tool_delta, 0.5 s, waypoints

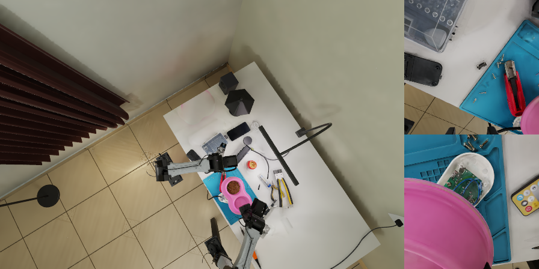R 237 1254 -273, -1 100 -2, 39 -1 -92, 18. L 65 1183 -1, 3 100 -1, 91 -3 -42, 26. Camera 1360, -1 99 14, 100 1 0

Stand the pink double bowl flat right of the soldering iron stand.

R521584499501501524493 L553438494505499468501
